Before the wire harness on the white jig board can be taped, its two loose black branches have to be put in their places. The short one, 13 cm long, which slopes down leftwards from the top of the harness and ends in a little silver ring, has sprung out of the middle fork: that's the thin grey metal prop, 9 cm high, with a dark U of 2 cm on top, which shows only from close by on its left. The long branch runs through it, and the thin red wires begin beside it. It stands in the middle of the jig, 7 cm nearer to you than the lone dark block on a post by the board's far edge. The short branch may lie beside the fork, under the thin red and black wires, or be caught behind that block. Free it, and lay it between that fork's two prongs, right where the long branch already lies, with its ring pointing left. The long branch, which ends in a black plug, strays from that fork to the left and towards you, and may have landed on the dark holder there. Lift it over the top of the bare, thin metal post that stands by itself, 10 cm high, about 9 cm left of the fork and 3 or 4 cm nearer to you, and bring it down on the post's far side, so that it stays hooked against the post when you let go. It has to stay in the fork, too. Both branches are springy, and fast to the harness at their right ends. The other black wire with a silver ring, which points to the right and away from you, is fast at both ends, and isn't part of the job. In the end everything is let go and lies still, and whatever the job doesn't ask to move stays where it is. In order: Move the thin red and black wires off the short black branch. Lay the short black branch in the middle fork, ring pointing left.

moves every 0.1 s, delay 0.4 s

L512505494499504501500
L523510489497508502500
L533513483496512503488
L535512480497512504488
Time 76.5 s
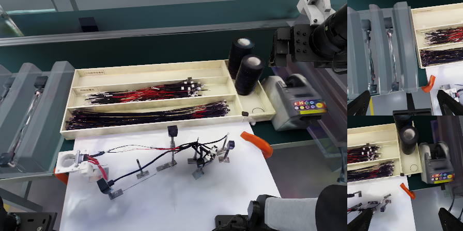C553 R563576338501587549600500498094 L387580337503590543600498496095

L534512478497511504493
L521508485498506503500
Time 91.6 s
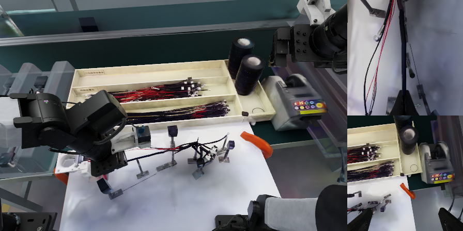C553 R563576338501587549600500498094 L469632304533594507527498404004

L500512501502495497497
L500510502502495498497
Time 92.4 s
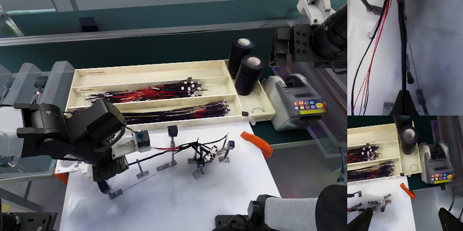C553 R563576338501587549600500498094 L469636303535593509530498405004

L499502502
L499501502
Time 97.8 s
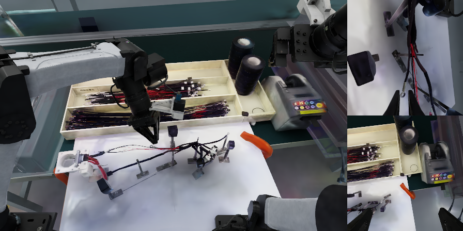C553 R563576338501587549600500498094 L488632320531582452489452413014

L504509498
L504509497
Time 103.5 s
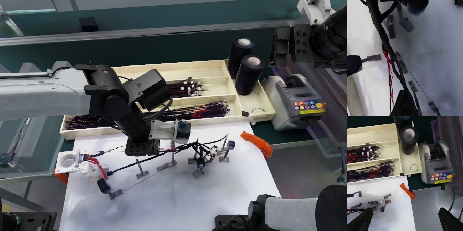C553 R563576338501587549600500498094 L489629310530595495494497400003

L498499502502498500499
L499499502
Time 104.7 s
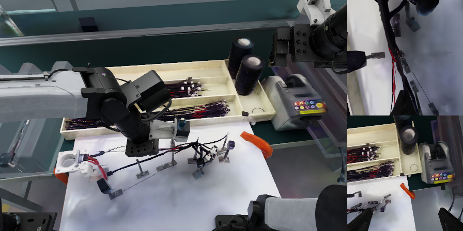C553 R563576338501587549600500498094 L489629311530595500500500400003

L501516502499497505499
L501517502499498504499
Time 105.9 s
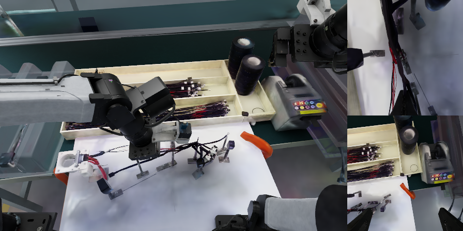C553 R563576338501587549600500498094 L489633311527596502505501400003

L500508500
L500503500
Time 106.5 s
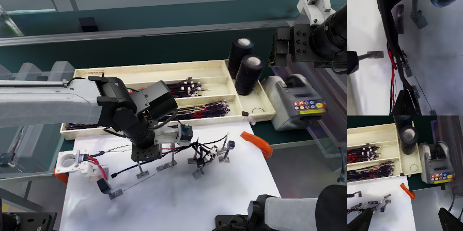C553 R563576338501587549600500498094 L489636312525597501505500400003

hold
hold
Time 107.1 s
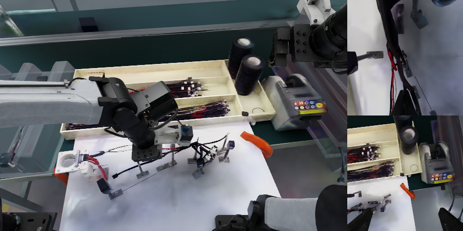C553 R563576338501587549600500498094 L489636312525597501505500400003

L499500499500500500509
hold
hold
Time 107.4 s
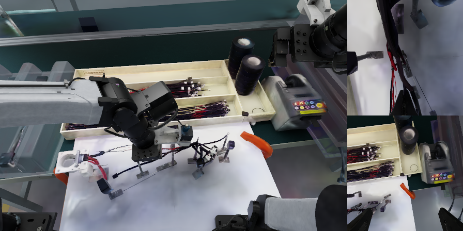C553 R563576338501587549600500498094 L489636312525597501505500400004

hold
L501491500
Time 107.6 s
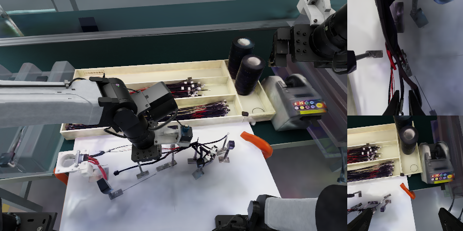C553 R563576338501587549600500498094 L489636311524597501505499400015

L500485501
L495471499
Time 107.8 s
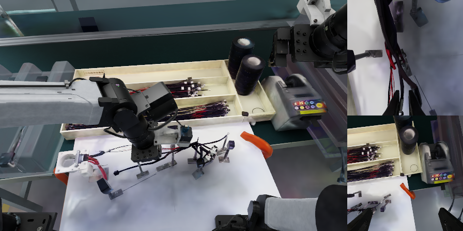C553 R563576338501587549600500498094 L489637311524597501505499400015

L492457498
L484447495501498496511
L479439492502496492511
L472441490504491486515
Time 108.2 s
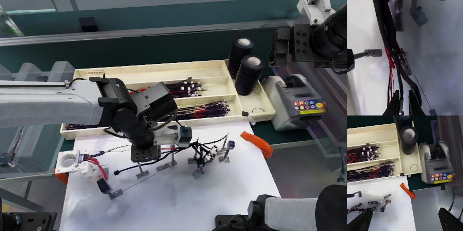C553 R563576338501587549600500498094 L488636311523597500505499400015

L468449488505486483509
L473464491504486484514
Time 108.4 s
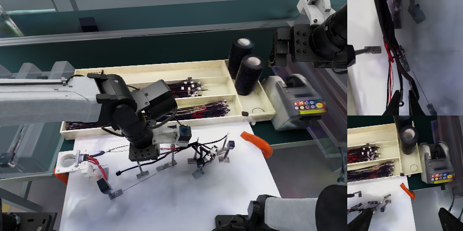C553 R563576338501587549600500498094 L487633310521598499505498400017

L487471498504488485509
L499477504504490486505
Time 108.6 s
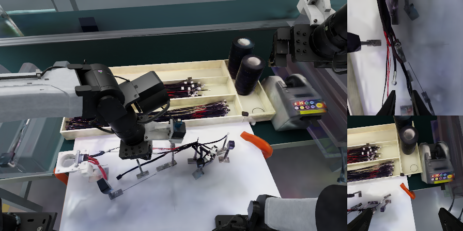C553 R563576338501587549600500498094 L483625308524597500506498400027

L502481506504491488500
L503481506504493488500
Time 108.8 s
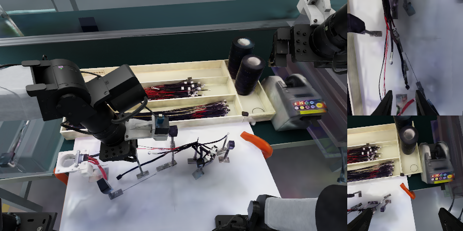C553 R563576338501587549600500498094 L475619304528596502512499401036

L504479506505494488500
L504478506505494488500
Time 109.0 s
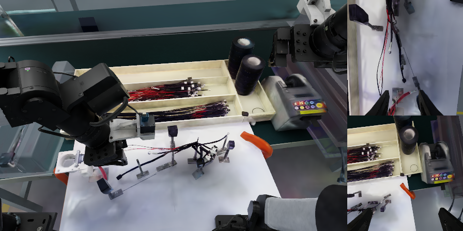C553 R563576338501587549600500498094 L471616303532595504517499401043

L504478506505494488500
L505480506505495489500
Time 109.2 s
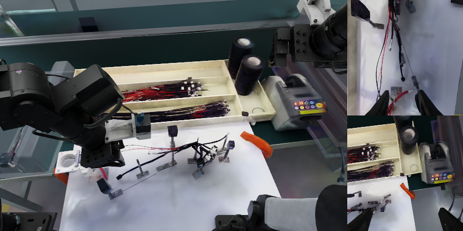C553 R563576338501587549600500498094 L470616302533594505520498402043

L506482507505496490500
L508483509505497491500
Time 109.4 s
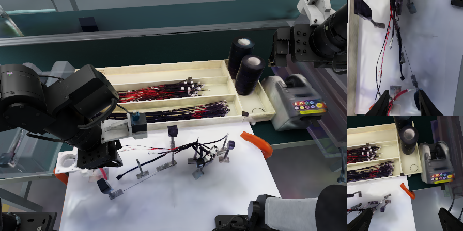C553 R563576338501587549600500498094 L469615301535594506522498402043

L510484509505497491500
L510484509505497491500
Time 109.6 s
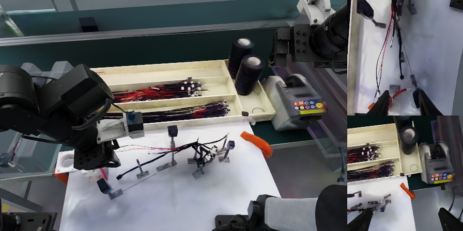C553 R563576338501587549600500498094 L468614301536593507524498403043

L510484509505498491500
L509484509505498492500
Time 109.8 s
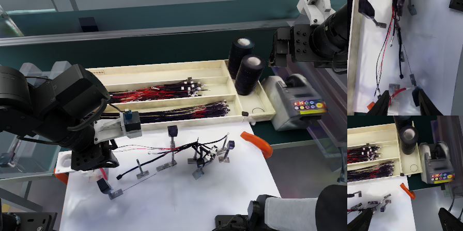C553 R563576338501587549600500498094 L467614301537593507525498403043

L508485508505498493500
L506490506503499495500
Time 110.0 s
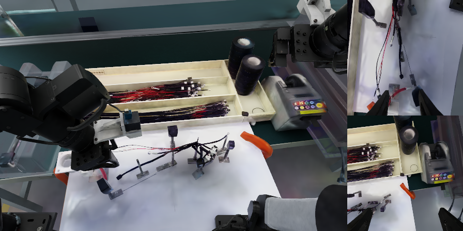C553 R563576338501587549600500498094 L467614301537593507525498403043

L504493505502499497500
L503496504
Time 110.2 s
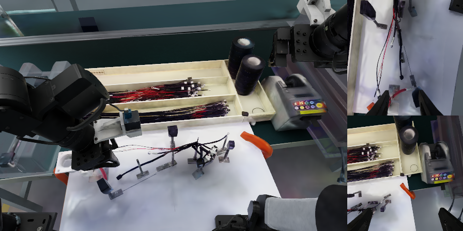C553 R563576338501587549600500498094 L468613301540591509526498403043

L502497502
L501498501
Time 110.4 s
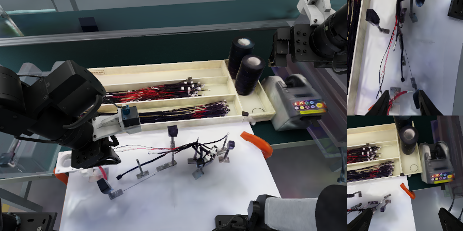C553 R563576338501587549600500498094 L469611302542590510526499403043

L501498501
L501498501
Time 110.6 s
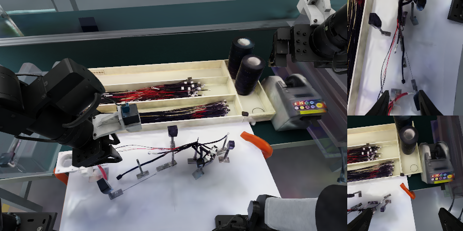C553 R563576338501587549600500498094 L469611302543590511526499404043

hold
hold
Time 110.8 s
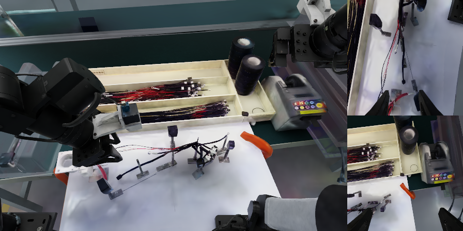C553 R563576338501587549600500498094 L469611303543589511527499404043

hold
L499502499
hold
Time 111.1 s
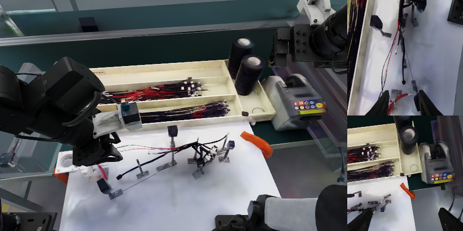C553 R563576338501587549600500498094 L470610303544589512527499404043

hold
hold
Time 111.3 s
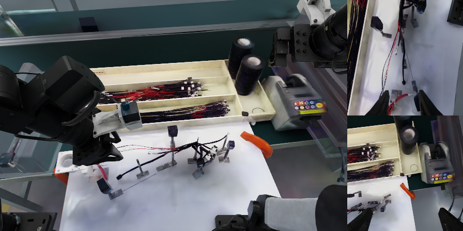C553 R563576338501587549600500498094 L470610303544589512527499404043

hold
hold
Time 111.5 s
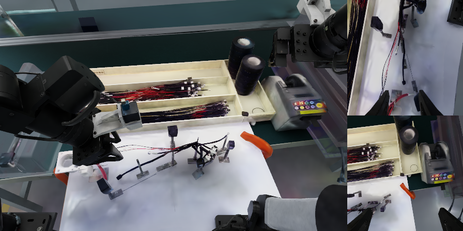C553 R563576338501587549600500498094 L470610303544589512527499404043

hold
hold
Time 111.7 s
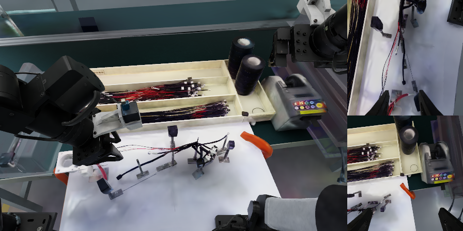C553 R563576338501587549600500498094 L470610303544589512527499404043

hold
hold
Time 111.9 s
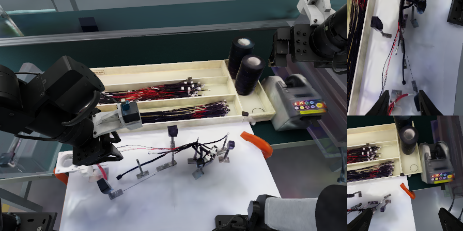C553 R563576338501587549600500498094 L470610303544589512527499404043

hold
hold
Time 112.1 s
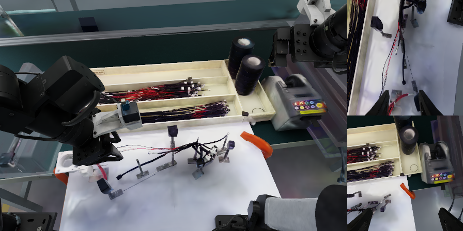C553 R563576338501587549600500498094 L470610303544589512527499404043

hold
hold
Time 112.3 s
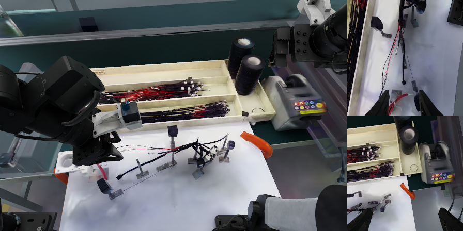C553 R563576338501587549600500498094 L470610303544589512527499404043

done
